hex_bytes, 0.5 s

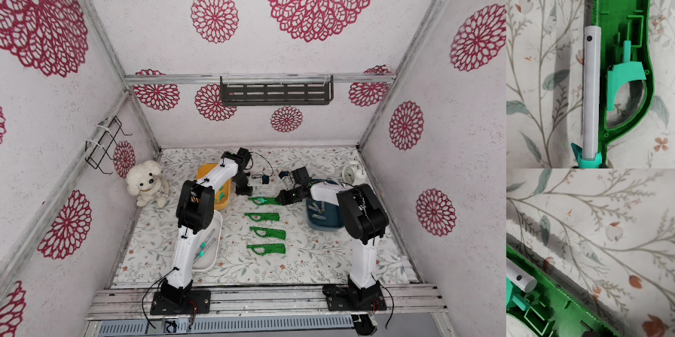R 115 865 527, -60 76 24, 77 47 44, 0. L -16 837 543, 30 95 1, 1 0 -100, 11. Camera 880, 0 77 64, 100 0 0

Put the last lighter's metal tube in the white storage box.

800800800800800800FFF84D7EF74D8038097EDFFF
